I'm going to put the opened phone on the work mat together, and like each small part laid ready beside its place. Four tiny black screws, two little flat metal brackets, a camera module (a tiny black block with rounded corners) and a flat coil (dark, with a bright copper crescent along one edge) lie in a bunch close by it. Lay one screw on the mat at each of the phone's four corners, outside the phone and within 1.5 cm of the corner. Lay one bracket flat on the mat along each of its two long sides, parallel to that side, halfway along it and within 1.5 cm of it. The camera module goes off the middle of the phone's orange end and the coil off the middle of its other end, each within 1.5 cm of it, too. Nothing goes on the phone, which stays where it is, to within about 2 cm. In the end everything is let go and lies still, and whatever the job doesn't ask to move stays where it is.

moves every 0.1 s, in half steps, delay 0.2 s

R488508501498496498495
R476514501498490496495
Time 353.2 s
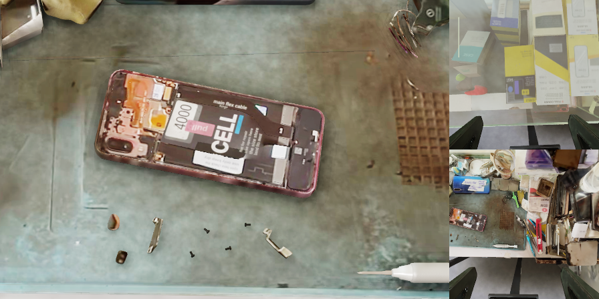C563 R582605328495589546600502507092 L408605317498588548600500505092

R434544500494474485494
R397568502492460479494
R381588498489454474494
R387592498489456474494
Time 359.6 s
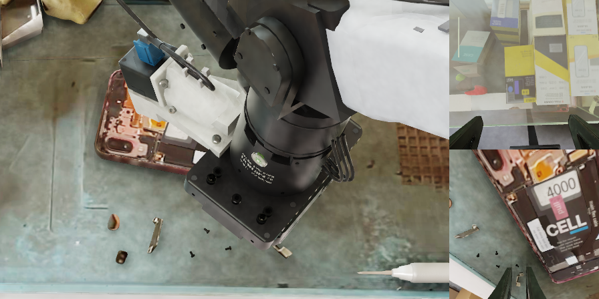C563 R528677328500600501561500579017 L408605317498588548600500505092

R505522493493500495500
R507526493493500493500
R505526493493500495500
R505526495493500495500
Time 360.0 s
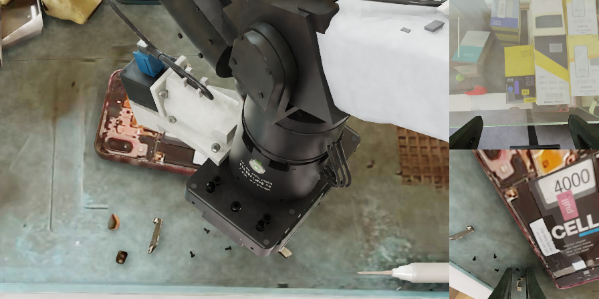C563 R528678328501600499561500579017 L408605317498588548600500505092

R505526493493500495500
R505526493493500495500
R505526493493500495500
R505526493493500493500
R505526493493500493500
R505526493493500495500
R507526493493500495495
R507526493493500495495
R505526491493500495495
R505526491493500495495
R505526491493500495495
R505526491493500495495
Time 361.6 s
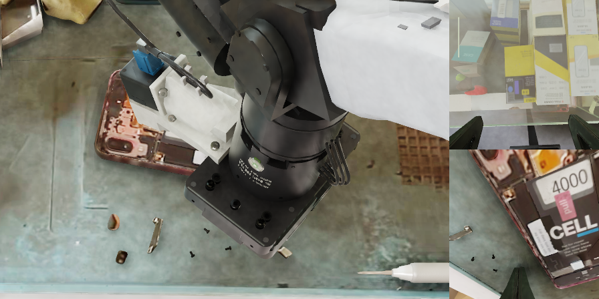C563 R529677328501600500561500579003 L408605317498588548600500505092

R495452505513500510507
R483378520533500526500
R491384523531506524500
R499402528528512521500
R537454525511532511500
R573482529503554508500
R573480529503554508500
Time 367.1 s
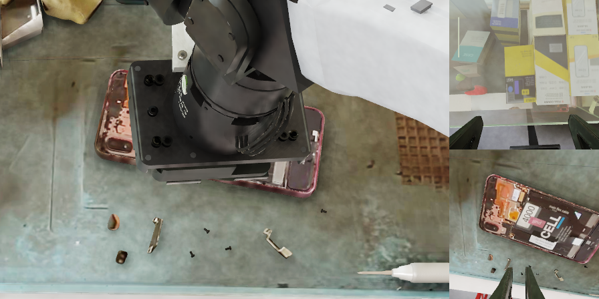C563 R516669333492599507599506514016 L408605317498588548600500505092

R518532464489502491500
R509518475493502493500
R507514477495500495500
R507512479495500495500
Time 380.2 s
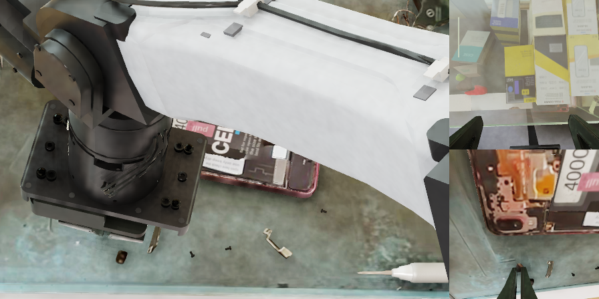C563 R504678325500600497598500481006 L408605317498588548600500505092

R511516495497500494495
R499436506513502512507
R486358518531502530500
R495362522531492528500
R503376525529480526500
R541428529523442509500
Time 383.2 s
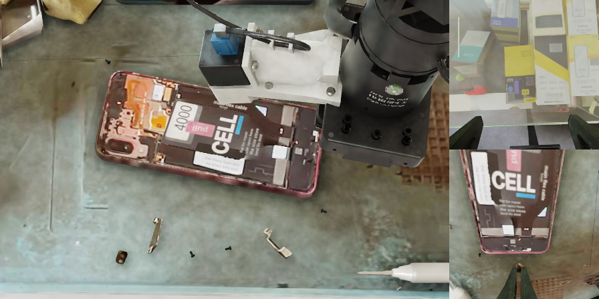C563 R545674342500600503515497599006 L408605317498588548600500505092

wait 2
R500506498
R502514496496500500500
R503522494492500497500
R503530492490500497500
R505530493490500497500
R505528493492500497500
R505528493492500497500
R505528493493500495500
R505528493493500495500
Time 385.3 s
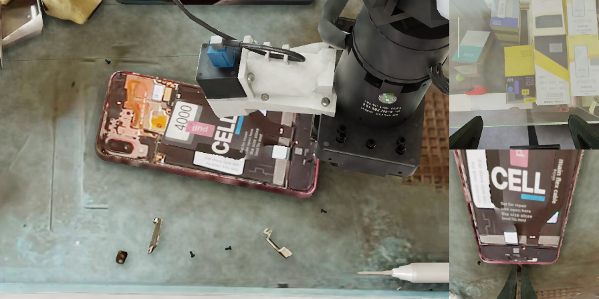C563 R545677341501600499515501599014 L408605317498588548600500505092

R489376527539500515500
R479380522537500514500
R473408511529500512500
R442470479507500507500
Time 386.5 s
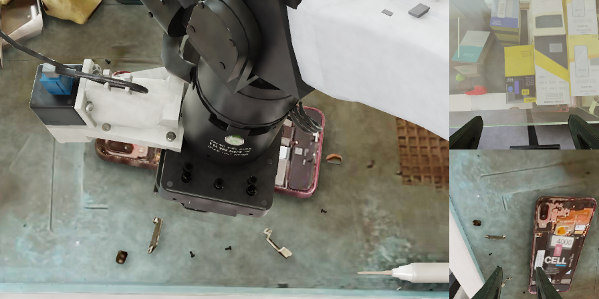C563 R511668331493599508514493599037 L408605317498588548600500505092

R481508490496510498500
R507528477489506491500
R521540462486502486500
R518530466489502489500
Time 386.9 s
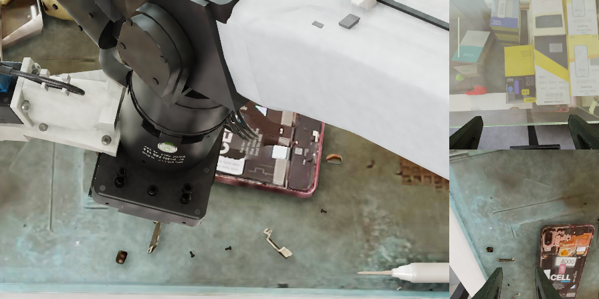C563 R509671330494600506518495598037 L408605317498588548600500505092

R511518475493502493500
R500504484
R497498488
R497498488
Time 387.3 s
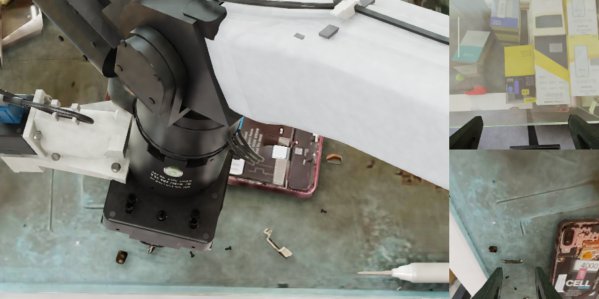C563 R512675327498600502518498598037 L408605317498588548600500505092

R495498487
R495498489
R497498492
R498498498
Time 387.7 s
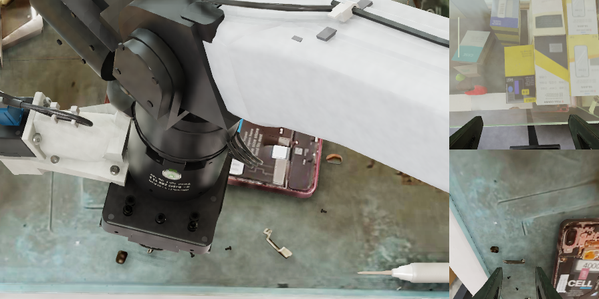C563 R512675326498600502519498598037 L408605317498588548600500505092

hold
hold
hold
R500504498498498498500
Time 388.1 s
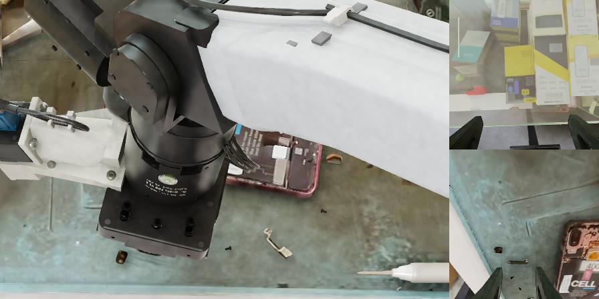C563 R512675325499600501519499598037 L408605317498588548600500505092

R502512498
R502520498497498496500
R504526497495498493500
R504530497495498493500
R504528497495498493500
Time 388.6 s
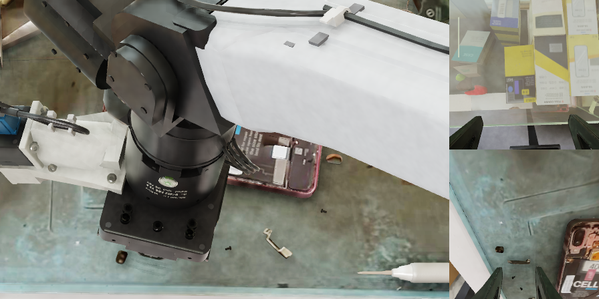C563 R512676325501600500519500598037 L408605317498588548600500505092

R504520498
R502516500
R502516500
R502516500
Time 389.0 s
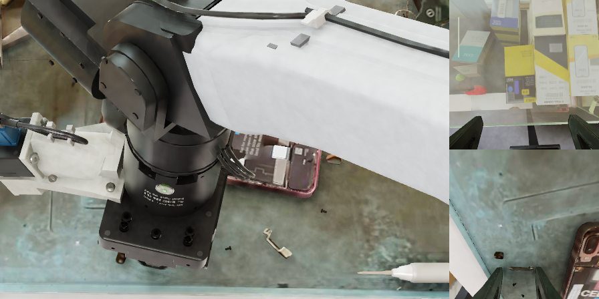C563 R513678324502600498519501598037 L408605317498588548600500505092

R502516500
R502516500
R502516500
R502516500
R502516500498500498495
R502516500498500498495
R502516498496500498494
R502514496496500498494
R500514496494500497494
R501514494494500497494
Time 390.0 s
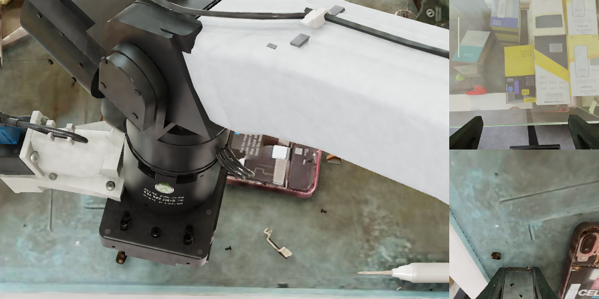C563 R513678325502600500519500598029 L408605317498588548600500505092

R501514494496500500494
R501514494496500500494
R503514492494500499494
R503514492494500497495
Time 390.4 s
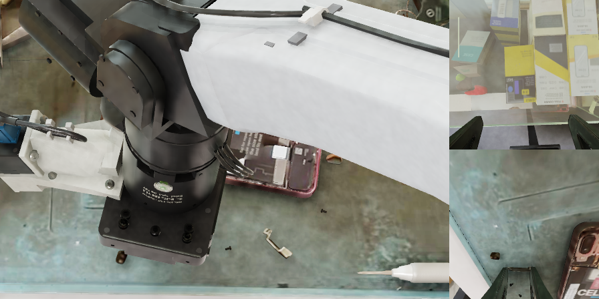C563 R513678325503600500519500598025 L408605317498588548600500505092

R503514492494500499507
R490440503512500516500
R480364514528498534500
R482368514526508531500
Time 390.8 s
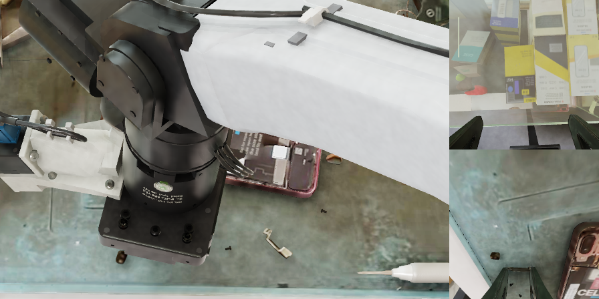C563 R513678325503600500519500598025 L408605317498588548600500505092

R481388520523518529500
R498446520508554519500
R509478525496586516500
R515486528492612515500
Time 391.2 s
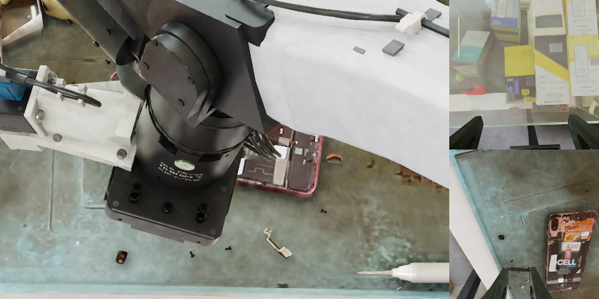C563 R511665326493599508531494595025 L408605317498588548600500505092

R522494535490626513500
R522500537488632513500
R519500541490636513500
R515492546494638513500
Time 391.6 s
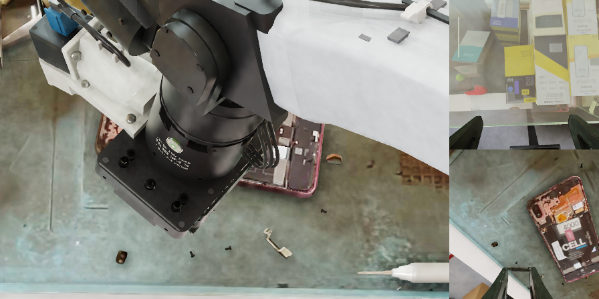C563 R515669328495600506578501562025 L408605317498588548600500505092

R512486552496638514500
R506478549500614514500
R503474545503590512500
R500482532503558508500
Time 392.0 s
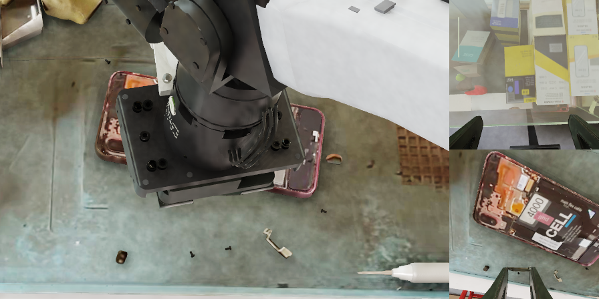C563 R517671332496600503599503511025 L408605317498588548600500505092

R501492524502534504500
R506500515500520500500
R511502509500512498500
R509494511502508500500
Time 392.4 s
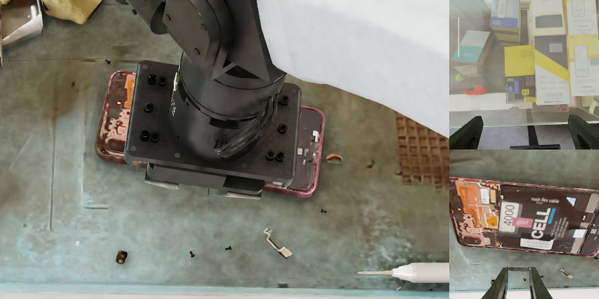C563 R517674332497600501599503490025 L408605317498588548600500505092

R508488513504506500500
R508486513504506502500
R508486513504506502500
R508486513504506500500
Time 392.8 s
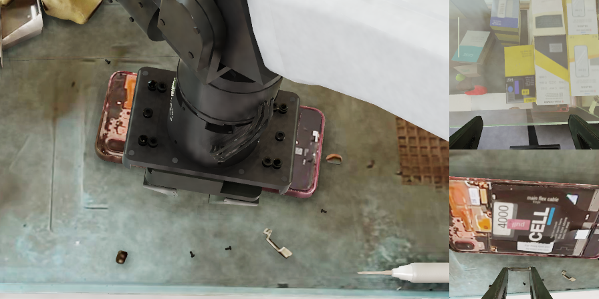C563 R518675332498600500599502488025 L408605317498588548600500505092

R508486513504506500500
R507486513506504503500
R501486510506502503500
R499486508
R497488506
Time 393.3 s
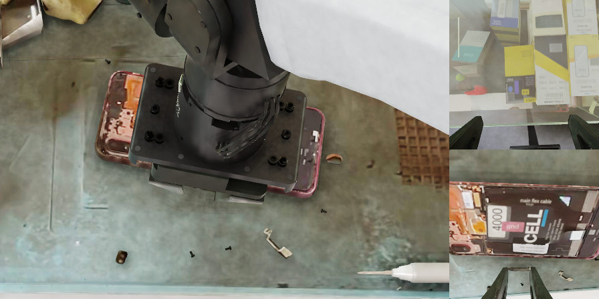C563 R519675332498600500599502486025 L408605317498588548600500505092

R497488506
R497488506
R500488504
R500490504
R500494502
hold
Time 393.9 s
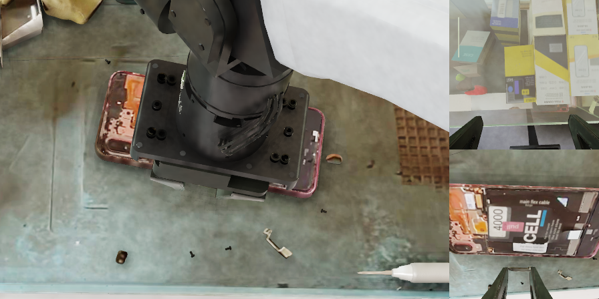C563 R519673333497600501599503486025 L408605317498588548600500505092

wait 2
R502510498498500498500
R502518496495500495500
R505528495493500495500
R505536493491500493500
R505536493491500493500
R505536493491500493500
R505532493491500493500
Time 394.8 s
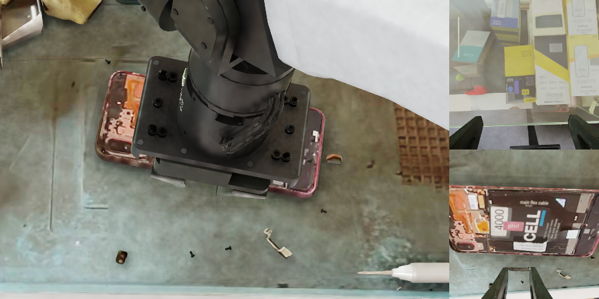C563 R519674333498600501599502486025 L408605317498588548600500505092

R505530495493500495500
R505530495493500495500
R503524494495500495500
R502512498
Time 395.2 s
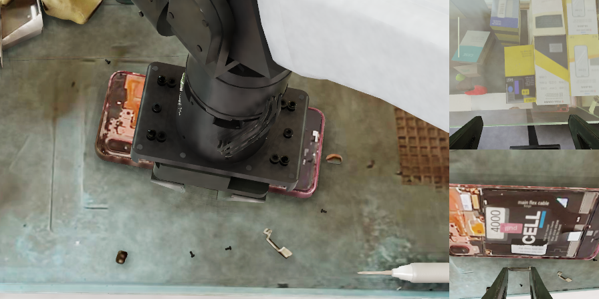C563 R519676332500600499599500486025 L408605317498588548600500505092

R500504500
hold
hold
R500500500500500500514
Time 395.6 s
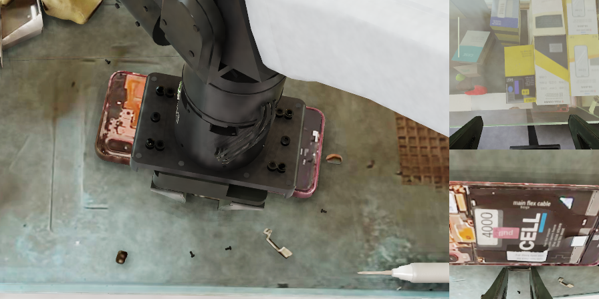C563 R519678332501600497599499486025 L408605317498588548600500505092

R500500500500500500505
R493434511516500514500
R483368522533500526500
R486374514531504526500
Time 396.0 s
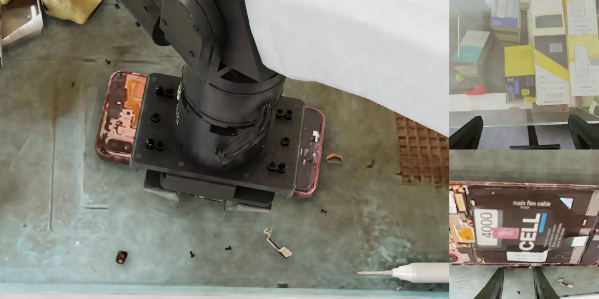C563 R519675332499600499599501486031 L408605317498588548600500505092

R496410502522510519500
R512470469507528511500
R525502443497544510500
R523502440495544507495
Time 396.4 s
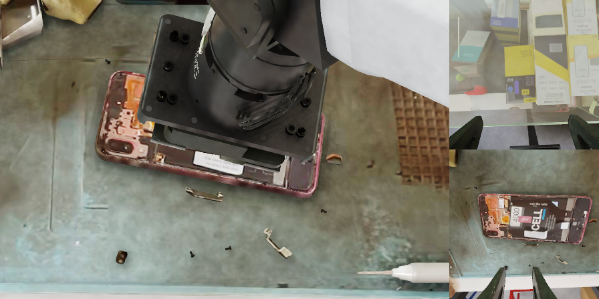C563 R518663334490599511598512482031 L408605317498588548600500505092

R513494455499536508495
R506532466490522497494
R510574467480512485494
R507564475481504488494
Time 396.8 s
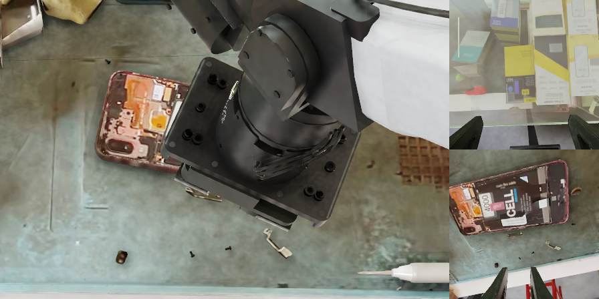C563 R522667326493599507592510461023 L408605317498588548600500505092

R505544478489500491495
R498510486
R495500489
R497500488
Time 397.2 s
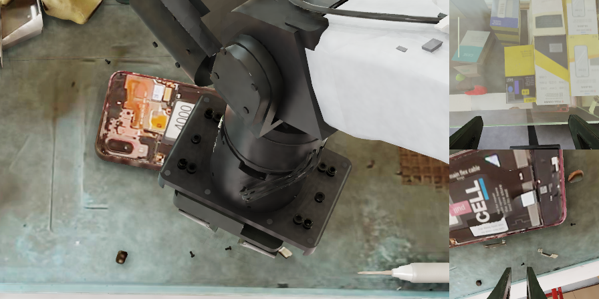C563 R524674325498600501591502459018 L408605317498588548600500505092

R497500488
R497500492
R498496496
R500494500
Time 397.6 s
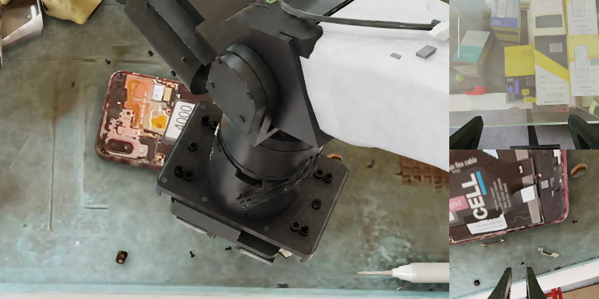C563 R523675323498600500592502460018 L408605317498588548600500505092

R500494500
R498492502
R498492502
R498494502
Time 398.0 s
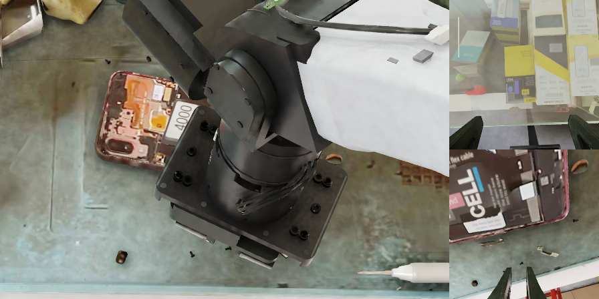C563 R524675323499600500592502460018 L408605317498588548600500505092

hold
hold
hold
R502508498496500500500
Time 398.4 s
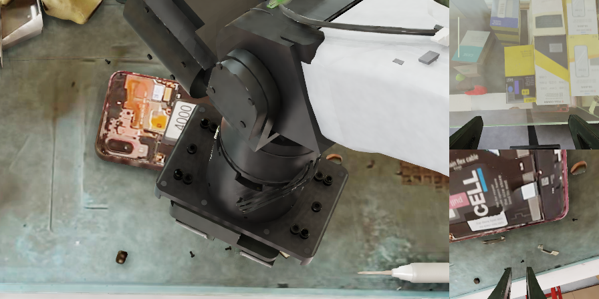C563 R523675323498600501592502460018 L408605317498588548600500505092

R502514496494500497500
R505522495493500495500
R505530493491500493500
R507536491489500493500
R509544489487500490500
R507538491489500493500
R507530493491500493500
R505524493493500495500
R505524495493500495500
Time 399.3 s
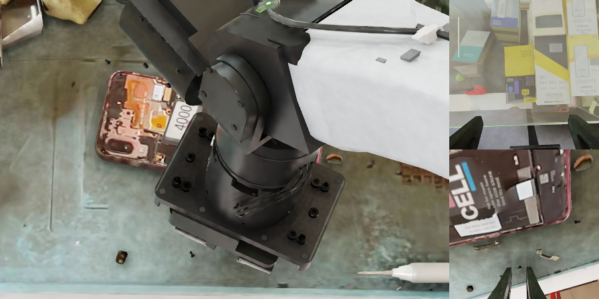C563 R524677323500600499592499460018 L408605317498588548600500505092

R505524493493500495500
R505524495493500495500
R505518495495500495500
R502516496494500497500
R502516496494500497500
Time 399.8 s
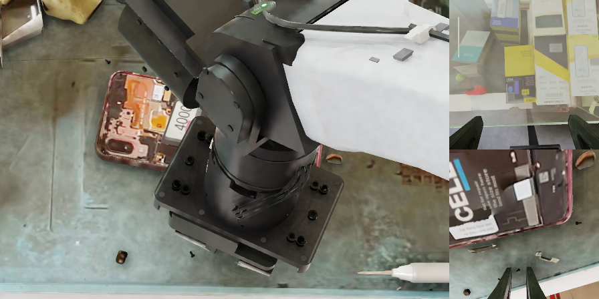C563 R524678322501600498592498460018 L408605317498588548600500505092

R502516496494500497495
R502516496494500497495
R505516495495500495495
R507516495495500495495
R507516495495500495495
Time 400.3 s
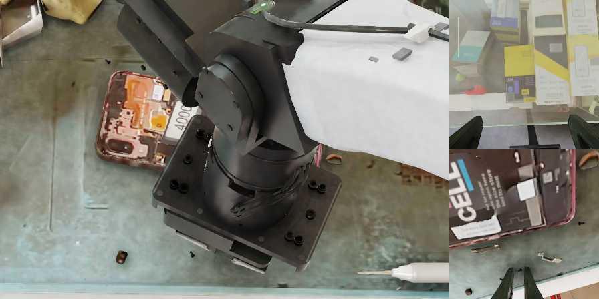C563 R523678323500600498592499460011 L408605317498588548600500505092

R509516495495500495495
R511516493495502493495
R509516493495500495500
R511516493495500495500
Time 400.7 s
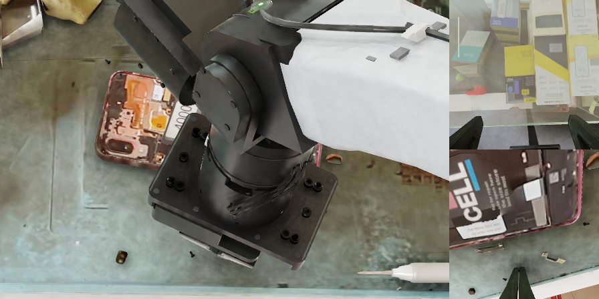C563 R523678323499600498592500460003 L408605317498588548600500505092

R511516493495500493500
R499448506513500510507
R487380521533500526500
R495382528531504526500
R500404536526506519500
R529460558511514507500
R552482589504522500500
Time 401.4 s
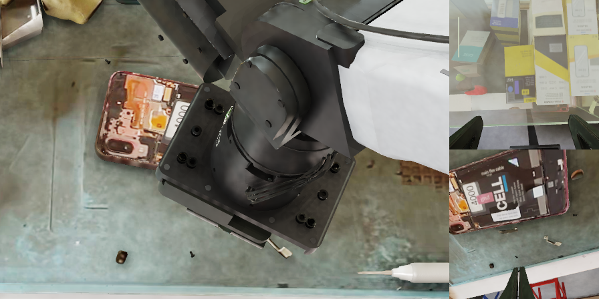C563 R522666326490599509591513460003 L408605317498588548600500505092

R561482616504528500500
R558482624504526500500
R557478628508524501500
R556476634510524503500
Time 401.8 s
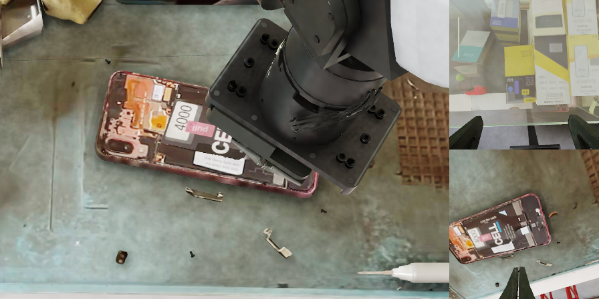C563 R532667342493599509583510445003 L408605317498588548600500505092

R545472608510518503500
R534472583508512503500
R519488541504506500500
R512504518500502500500
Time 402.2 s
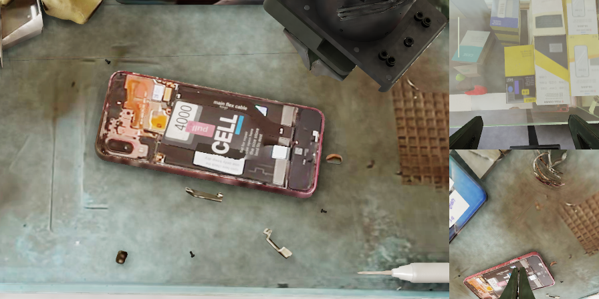C563 R539667356495599510576511436003 L408605317498588548600500505092

R515526490490500497500
R522540468483500494500
R521532472487500494500
R518516482492500497500
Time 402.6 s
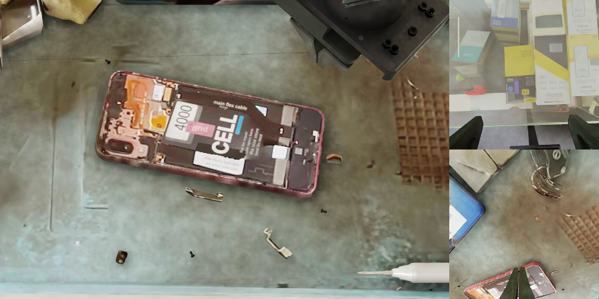C563 R541672355497600505576505435003 L408605317498588548600500505092

R512498497
R510494501
R510494501
R510492501
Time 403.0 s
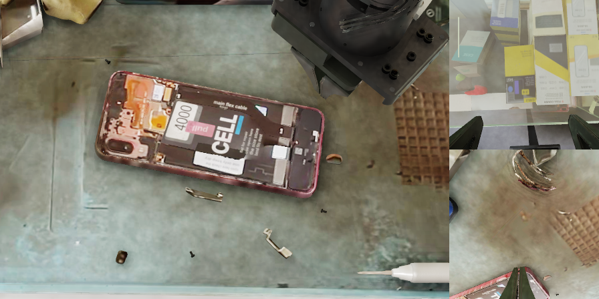C563 R541674353498600502576503435003 L408605317498588548600500505092

R510494501
R508494501
R504494498
R500492500
R498492502
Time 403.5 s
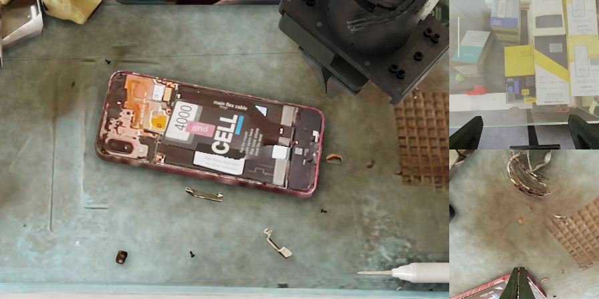C563 R543674353498600502576503435003 L408605317498588548600500505092

R498490502
R498490502
R498492502
R498492504
R498492504
R498492504
R498492504
R498494502
hold
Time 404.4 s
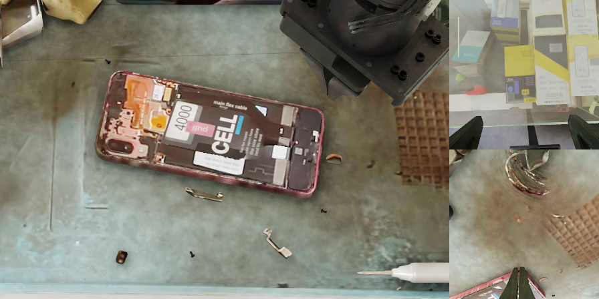C563 R543674353498600502576503435003 L408605317498588548600500505092

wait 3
R500508500498500500500
R500518498496500498500
R503526494492500497500
R503534492490500497500
R503534492490500497500
R503532494490500497500
R503532494490500497500
R501532494492500497500
R500532496492500497500
